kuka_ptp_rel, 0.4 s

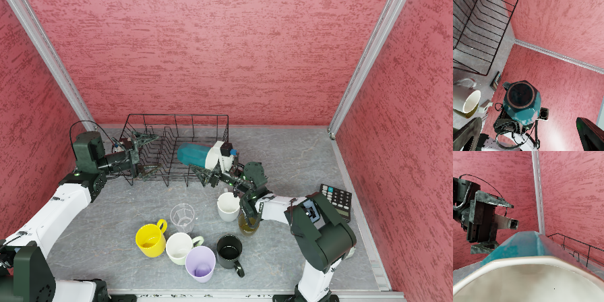R joints 31 101 49 66 -31 12, 367 21 259, 44 88 18, 90 -43 -10, 79. L joints -3 79 57 3 57 -90, 375 147 279, 48 -85 -20, 34 -2 94, 99. Camera -107 -58 879, 63 -1 -78, 0 -100 1

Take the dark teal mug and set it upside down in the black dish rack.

R: PTP_REL {A1 0.00, A2 -0.11, A3 -0.08, A4 0.63, A5 0.25, A6 0.22}
R: GRIP(37.9)
L: PTP_REL {A1 -0.09, A2 -0.12, A3 -0.13, A4 0.05, A5 -0.12, A6 -0.06}
